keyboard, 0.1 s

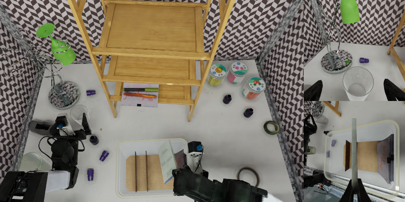R 70 718 124, -44 78 45, 89 45 9, 8. L -326 816 354, -15 14 98, 99 -2 16, 95. Camera 941, -1 88 47, 100 1 0

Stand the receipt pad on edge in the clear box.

R> f5 s2 l2 x4
